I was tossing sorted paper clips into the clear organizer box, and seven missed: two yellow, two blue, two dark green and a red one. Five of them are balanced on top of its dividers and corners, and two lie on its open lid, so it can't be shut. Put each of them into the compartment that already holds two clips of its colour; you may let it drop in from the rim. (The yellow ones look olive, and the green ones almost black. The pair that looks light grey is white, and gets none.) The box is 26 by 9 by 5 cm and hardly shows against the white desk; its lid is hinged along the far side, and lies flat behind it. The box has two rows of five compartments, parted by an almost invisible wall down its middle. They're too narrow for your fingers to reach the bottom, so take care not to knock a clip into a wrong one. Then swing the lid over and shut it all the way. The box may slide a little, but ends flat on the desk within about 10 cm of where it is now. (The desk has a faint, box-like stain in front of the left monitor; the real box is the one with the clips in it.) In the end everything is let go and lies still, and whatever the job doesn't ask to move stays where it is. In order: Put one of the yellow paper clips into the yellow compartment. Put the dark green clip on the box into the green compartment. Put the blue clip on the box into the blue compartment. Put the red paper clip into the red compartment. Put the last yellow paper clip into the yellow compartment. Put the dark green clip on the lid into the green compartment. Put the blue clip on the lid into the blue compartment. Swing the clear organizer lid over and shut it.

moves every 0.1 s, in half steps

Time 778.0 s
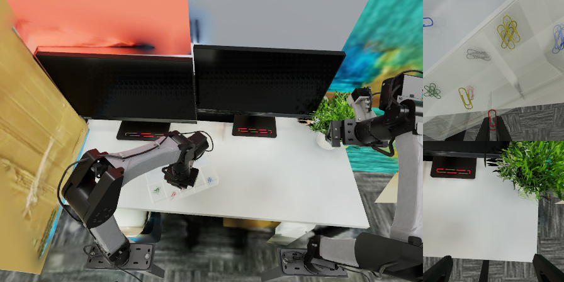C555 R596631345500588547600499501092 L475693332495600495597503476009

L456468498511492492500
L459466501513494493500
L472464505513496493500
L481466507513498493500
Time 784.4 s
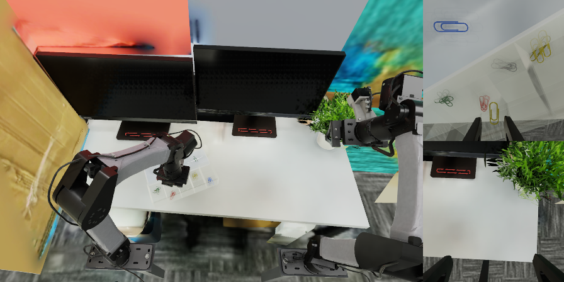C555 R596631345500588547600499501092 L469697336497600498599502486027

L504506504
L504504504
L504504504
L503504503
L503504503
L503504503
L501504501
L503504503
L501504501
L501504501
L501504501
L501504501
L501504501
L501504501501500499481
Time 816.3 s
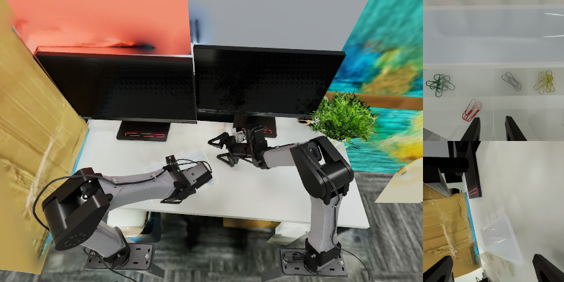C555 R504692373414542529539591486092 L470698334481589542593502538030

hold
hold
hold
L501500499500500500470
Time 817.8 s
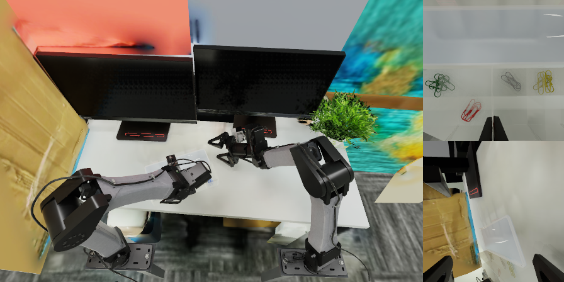C555 R504692373414542529539591486092 L470698335482588543594502534003

L500500494499516501498
L499500493497512500498
L499500493497510500498
L500500492497508500498
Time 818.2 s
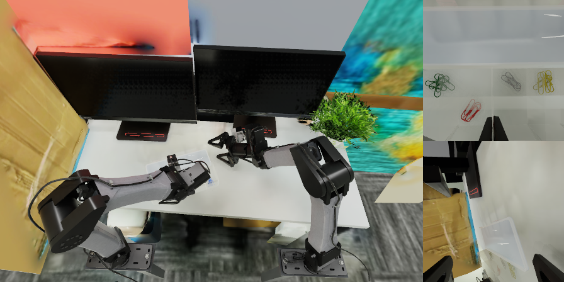C555 R504692373414542529539591486092 L470698335484588545595502531003

L500500492497506500498
L500500492497506500498
L502500493
L500500494
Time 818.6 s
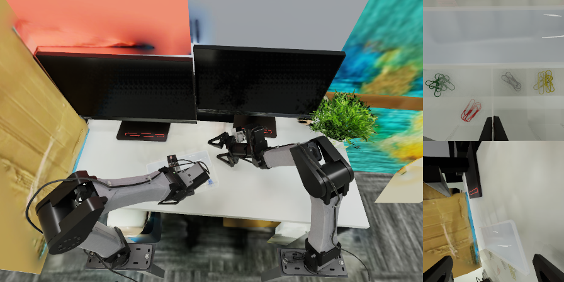C555 R504692373414542529539591486092 L470698335485588545596502528003

L501500496
L501500496
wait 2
R490516504
R481534510500500503500 L499502499
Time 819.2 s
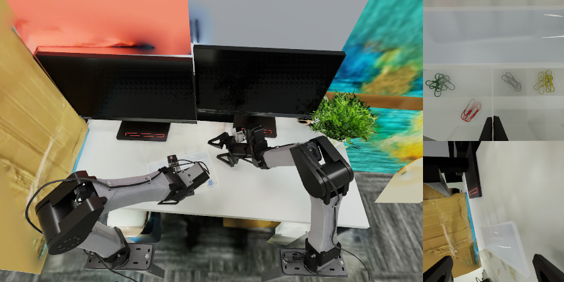C555 R504694373414542529540591485092 L470698335485588544596502528003

R480540511
R478530518
R500500500500500500500 L500500500
R500500500
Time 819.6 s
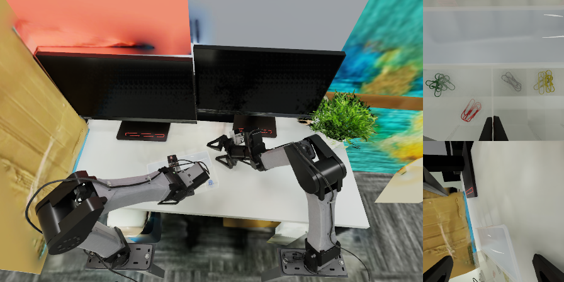C555 R503697373413541528539591486092 L470698335485588544596502528003

R504502496
R503502494
R493504498
R482506501
R469506502
R455506502
R449506502
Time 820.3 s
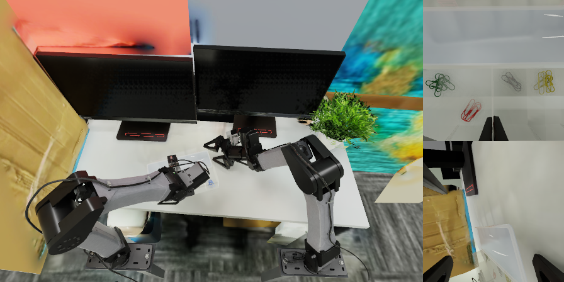C555 R498697372413541527539591488092 L470698335485588544596502528003

R452506502496506499500
R466492505494506500500
R476478507494506500500
R484452510494506500500
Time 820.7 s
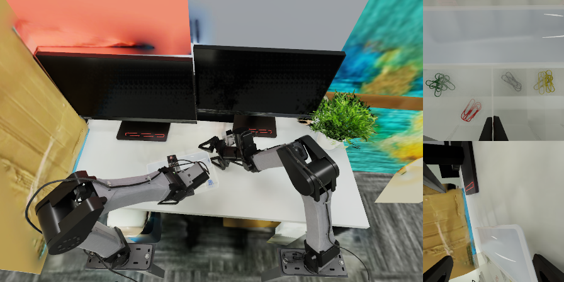C555 R495697371413542527540591487092 L470698335485588544596503528003

R483428508497506500500
R483404503
R484380498
R483364491505500509500
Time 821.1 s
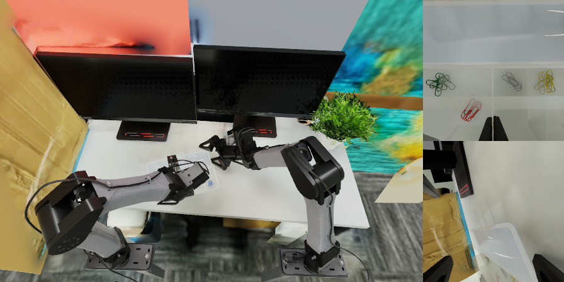C555 R496695370418549528545587481092 L469698334485589544596503527003

R479350484508498514500
R477358470510494516500 L503500503
R477374456507492516500 L501500504
R478404454505492514500 L504500504
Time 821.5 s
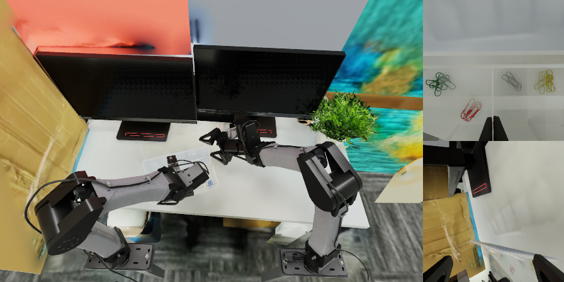C555 R496680368417546530543589484092 L469698334485589543596503528003

R482436453500492511500 L504500504
R496464465497496508500 L504500504
R505472473497500506500 L504500504
R500464480498500507500 L504500504
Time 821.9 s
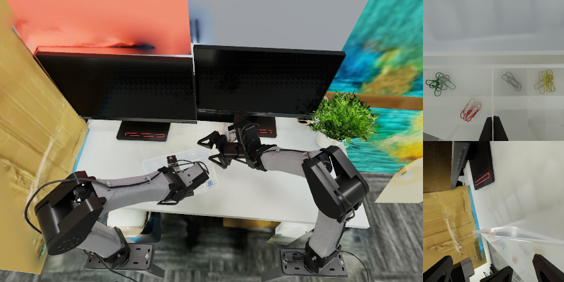C555 R495680363416546528543589483092 L469698334485589543596503528003

R497454489503500509500 L504500504
R494452494503498509500 L504500504
R494458494503498509500 L503500506
R494460494501498507500 L501500504
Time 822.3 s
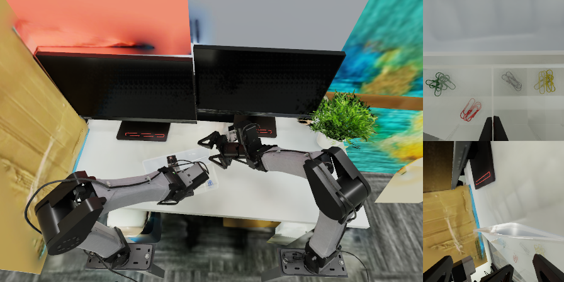C555 R495679363415545528542589484092 L469698334485589543596503528003

R494460494504498507500
R494462494503500506500
R496472496
R497488497
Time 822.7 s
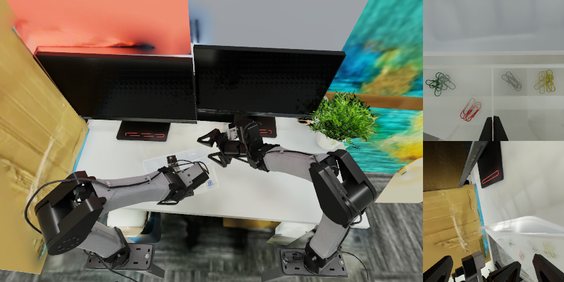C555 R495674362414543528540591485092 L469698334485589543596503528003

hold
R499504501
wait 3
R511502509503498500500
R522500517506498503500
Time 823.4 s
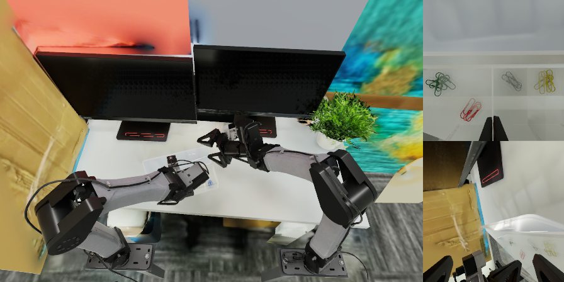C555 R495673362414542527540590485092 L469698334485589543596503528003

R536504526
R549510533
R542528546
R527546551
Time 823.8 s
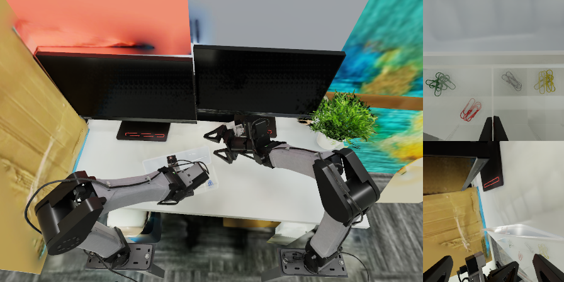C555 R501674366413541529538591485092 L469698334485589543596503528003

R505566551
R492566552
R489550546508498500500
R485532539511498503500
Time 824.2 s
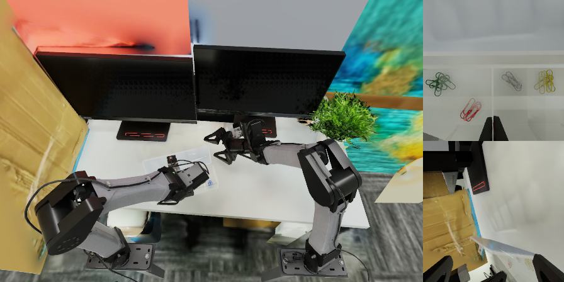C555 R500684371414544526541589481092 L469698334485589543596503528003

R482520534513498504500
R480520528513498504500
R483520522511500503500
R483516517510500502500
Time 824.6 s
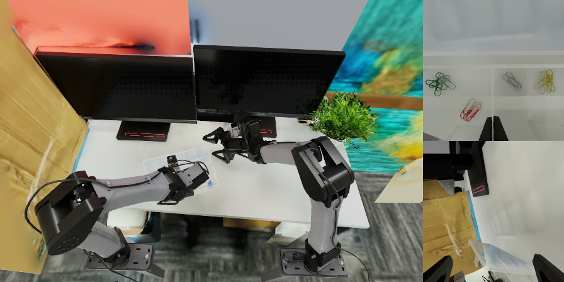C555 R499687373414543526540590483092 L469698334485589543596503528003

R479510512510500502500
R476510512508500503500
R477512514507502502500
R480516517506504500500
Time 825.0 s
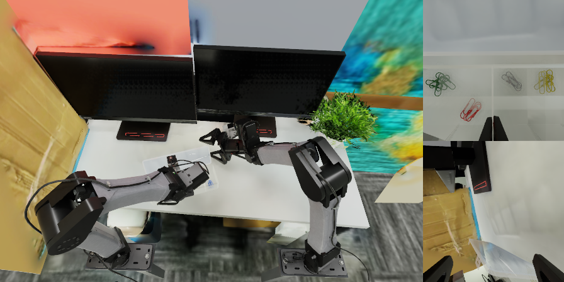C555 R495686372413542525539591485092 L469698334485589543596503528003

R487514518506506500500
R491512520506506500500
R493512518506504500500
R493512518506504500500
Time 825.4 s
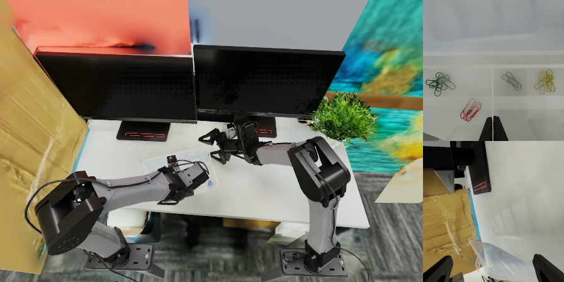C555 R495687372413542526539591485092 L469698334485589543596503528003

R493512518506504500500
R494512517506504500500
R497512514506504500500
R500508511
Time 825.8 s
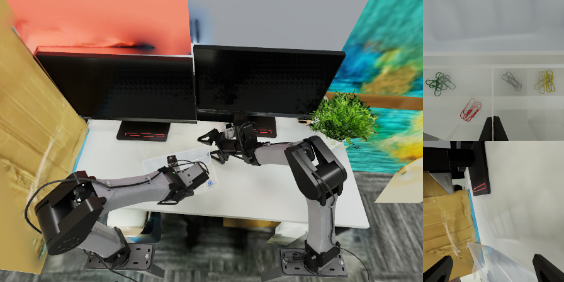C555 R494688373413542527539591486092 L469698334485589543596503528003

R501502510
R501500504
R501500501
hold
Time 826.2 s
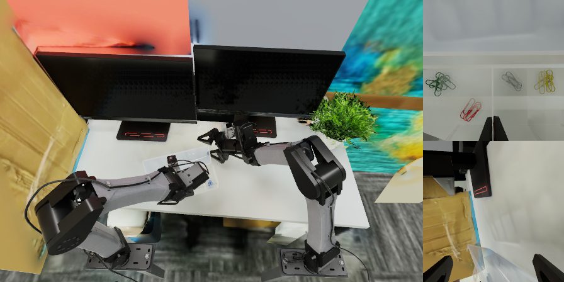C555 R494688374413541529539591487092 L469698334485589543596503528003

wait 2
R496494496
R490486493496500499500
R489468488
R489452483
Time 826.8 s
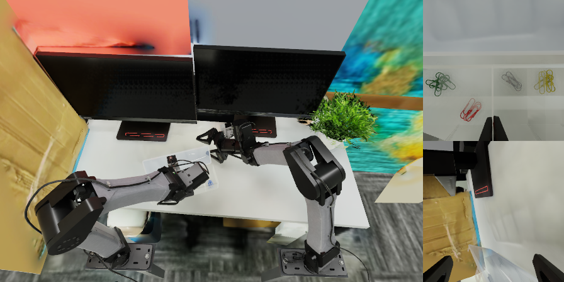C555 R493688374414541529539591487092 L469698334485589543596503528003

R499438470
R504418458
R504412443
R504422429499494504500
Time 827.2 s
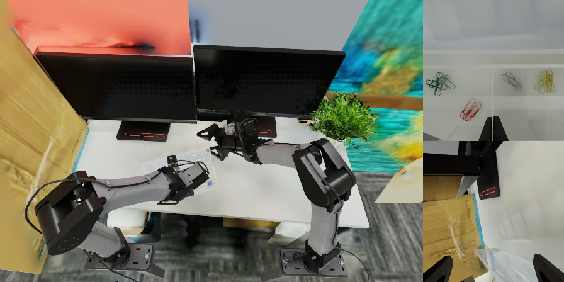C555 R493678373415541532539591487092 L469698334485589543596503528003

R504456429496492501500
R504482438492492500500
R505492445490492498500
R505492445490492498500
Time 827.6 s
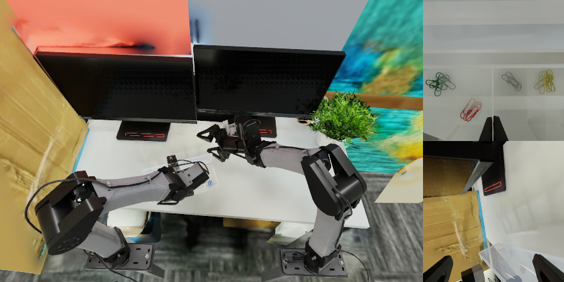C555 R494675369414540532538592488092 L469698334485589543596503528003

R504492449490492498500
R504492455492494500500
R502494459492494500500
R501494460493494498500
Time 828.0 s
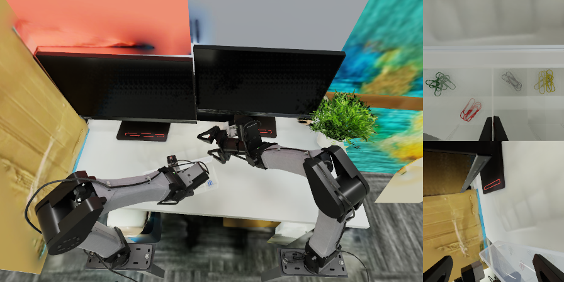C555 R494675367414541532539591487092 L469698334485589543596503528003

R501492463493494498500
R502492465494494500500
R501492469494494500500
R499496479494494500500
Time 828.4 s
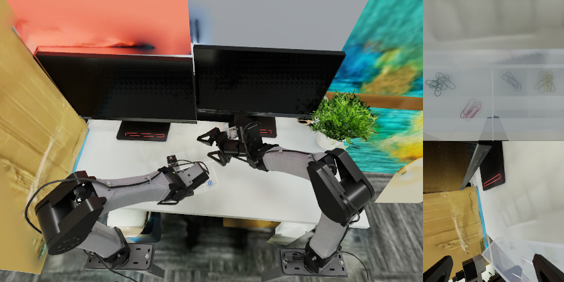C555 R494674363414541530539591486092 L469698334485589543596503528003

R500500489497496500500
R501504496
hold
hold
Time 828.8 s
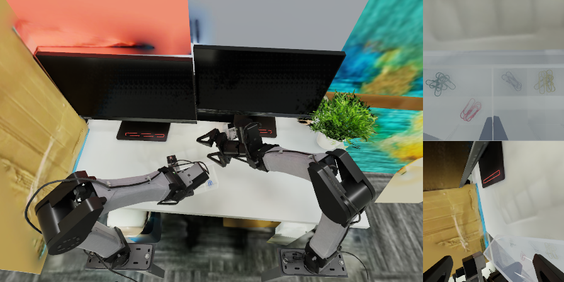C555 R494674362414542528539591486092 L469698334485589543596503528003

hold
hold
hold
R503500500 L501500501501502501514
R504500499 L501500501501502501512
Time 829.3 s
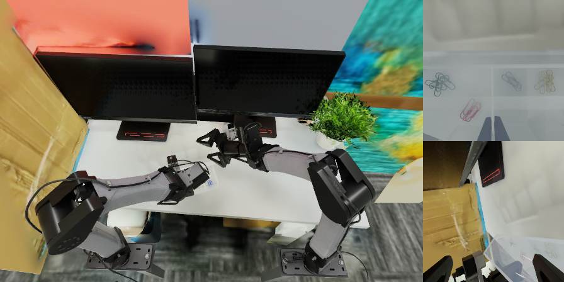C555 R494674362414542528539591485092 L469699334484589543596504528010

R504500493 L503476500503502500508
R506498492 L500448497
R506496486 L502426490503500497515
R505496482 L500412480503498497516
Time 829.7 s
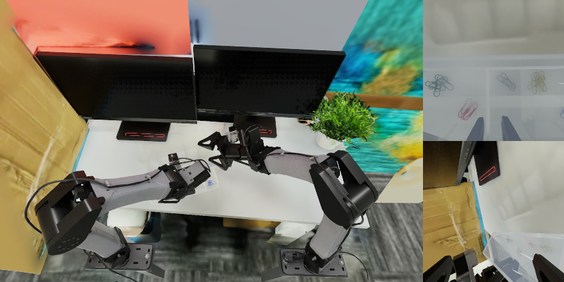C555 R496676359414543527540590484092 L471695335486588545596502527025

R505498476 L492420449501498501508
R505498473506502503500 L483434422
R503494486507502504500 L472454427497494506500
R503496489508504506500 L466460433500490506500
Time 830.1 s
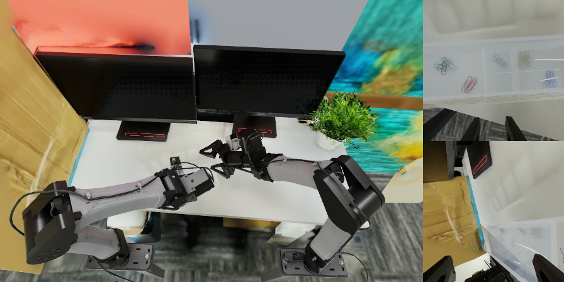C555 R497679352414545524542589482092 L474687326489589544597501523030

R503498492511504506500 L467464440501488504500
R502496493511504506500 L470468451503490506500
R499498496511506506500 L471472464504490504500
R499496501513506507500 L469476477504488504500
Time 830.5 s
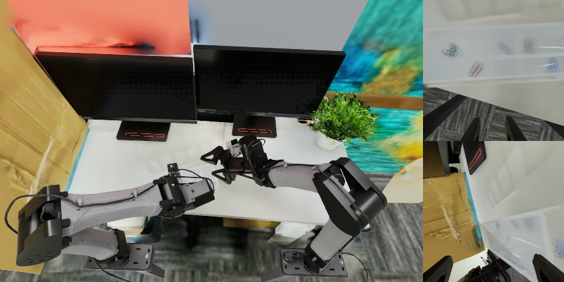C555 R498682348414545523542589482092 L473686319488590543597502524030

R500498503511508506500 L472476483504490504500
R500500508511508506500 L473476487506490503500
R500496514513508504500 L475476494506492503500
R498496518513508504500 L476476495506492503500
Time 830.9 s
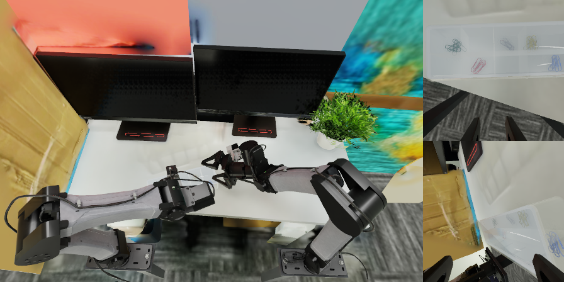C555 R499684345413544522541589483092 L473685317487590543597502525030

R498498518513508504500 L476476498506494503500
R498504518511508503500 L476478498506494503500
R498510518510510502500 L479476498506494503500
R497512520508510500500 L482480498506496503500
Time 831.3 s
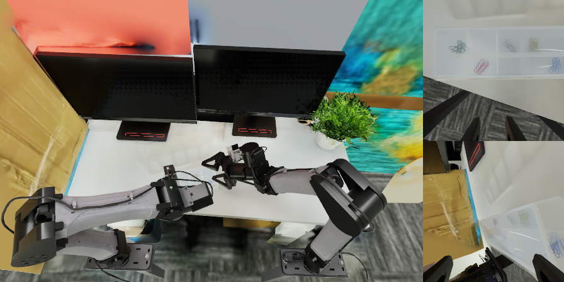C555 R499684345413543523540590485092 L471684317487589544596501527030

R498512521507510502500 L486488500504498504500
R498512521506508500500 L492494500
R498512521506508500500 L494498500
R500514523504508499500
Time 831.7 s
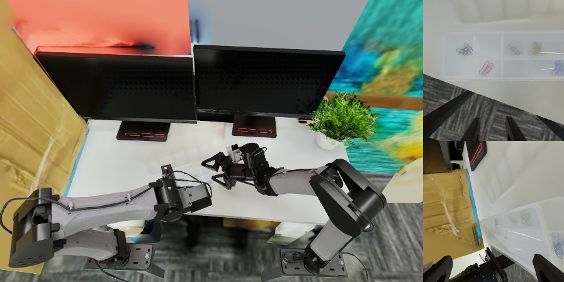C555 R499684344412541524539591486092 L470683317484588545596503528030

R500514523504510499500
R501512518504508499500
R503512514501506499500
R503512509
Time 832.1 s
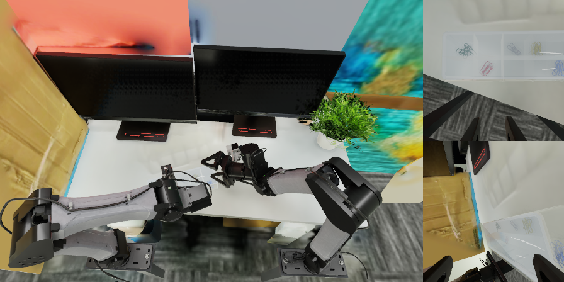C555 R498684347412539527537592488092 L469682317484588545596503528030

R504512504
R504512501496502496500
R506512500496502496500
R504510499496502496500
R504510499496502496500
R504510499496502496500
R504510499496502496500
R504510499496502496500
R504510499
R504510499
R504510499
R503508500
R503506500
R503508500
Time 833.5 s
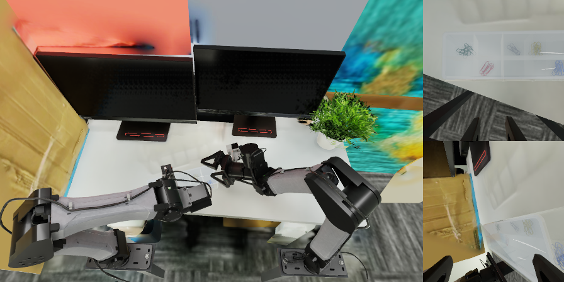C555 R498684347412539527537592488092 L470682317484588545596503528030

R501506499
R503506497
R503506497
R503506497
R503506497
R503506497
R503506497
R506480497
R510454499
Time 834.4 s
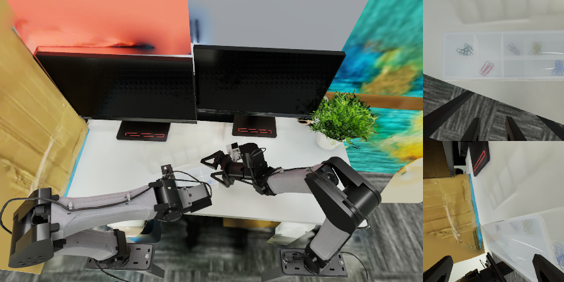C555 R498684347413541528539591486092 L470682317484588545596503528030

R532430505
R551408509
R549400516508494509500
R532396516517490514500
